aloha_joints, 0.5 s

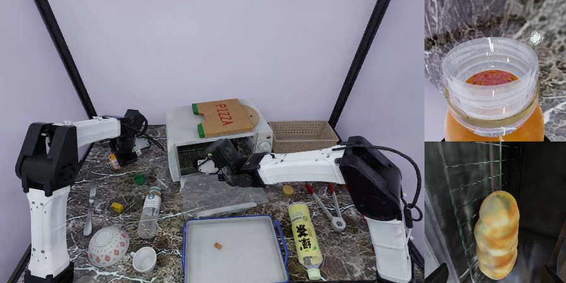R joints 58 120 85 -6 43 -60, 397 -24 125, 87 8 -48, 48 4 87, 81. L joints -13 123 95 -46 -29 45, 474 380 53, 32 42 -85, -71 -48 -51, 60. Camera -159 22 684, 75 0 -66, -2 -100 -2
[-0.223, 2.153, 1.653, -0.799, -0.513, 0.794, 0.63, 1.004, 2.095, 1.480, -0.099, 0.745, -1.053, 0.85]

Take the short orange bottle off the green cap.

[-0.226, 2.196, 1.657, -0.813, -0.558, 0.802, 0.83, 1.004, 2.095, 1.480, -0.099, 0.743, -1.053, 0.86]
